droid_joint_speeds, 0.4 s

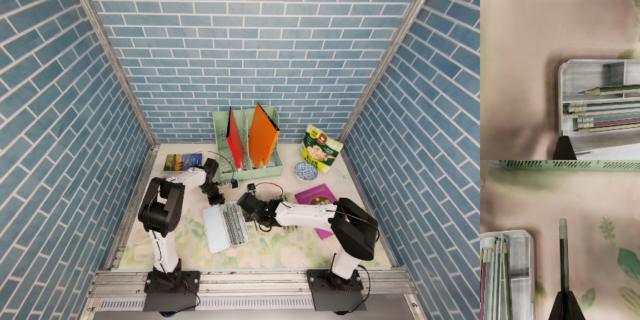R joints 58 101 60 -21 24 38, 271 -2 70, 57 14 -81, 23 -97 -1, 6. L joints -18 110 71 -47 22 52, 318 133 39, -5 -39 -92, -94 -30 18, 0. Camera -123 64 885, 64 -2 -77, -1 -100 1

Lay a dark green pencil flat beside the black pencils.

[-0.29, -0.22, -0.20, -0.06, -0.16, -0.14, 1.00, 0.00, 0.00, 0.00, 0.00, 0.00, 0.00, 1.00]
